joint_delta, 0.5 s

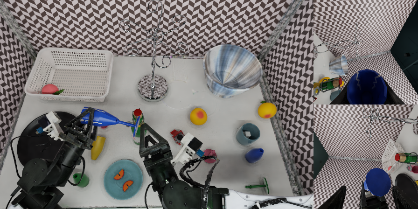R joints 84 70 52 16 62 86, 187 8 336, 93 36 -3, 0 -9 -100, 80. L joints -35 35 22 27 -9 -81, 254 159 321, 87 -43 22, -25 0 97, 47. Camera -12 4 851, 49 -4 -87, -2 -100 3

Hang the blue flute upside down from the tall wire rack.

R525544489578532516499 L500498509500503493456
